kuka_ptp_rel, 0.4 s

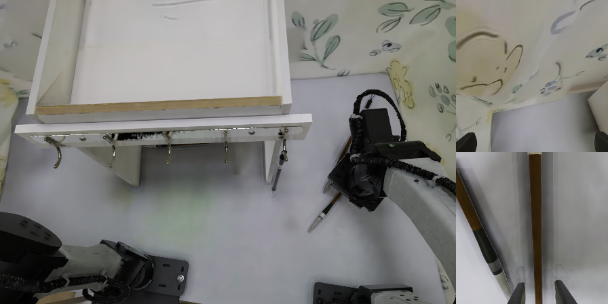R joints 11 85 44 -46 0 46, 231 -183 28, 6 1 -100, -56 -83 -5, 25. L joints 65 91 96 -61 49 49, 269 508 315, 84 2 -55, 1 -100 -3, 94. Camera 53 -1 721, 31 11 -94, 15 -99 -7

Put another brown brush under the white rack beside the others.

R: PTP_REL {A1 -0.14, A2 5.45, A3 1.76, A4 0.06, A5 -0.04, A6 -0.07}
R: GRIP(25.9)
